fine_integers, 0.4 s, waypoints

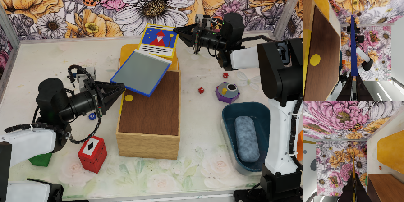R 511 -86 222, 45 90 0, 0 0 -100, 3. L 268 100 226, 43 -90 -1, 0 -1 100, 7. Camera -240 47 813, 61 -4 -79, -6 -100 0
51066,-8584,22166,-15379,3606,-3626,280,26777,10047,22630,15484,3489,3518,745

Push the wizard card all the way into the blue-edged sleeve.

50930,-7825,22264,-15356,3766,-3769,0,26780,10048,22599,15474,3482,3529,0
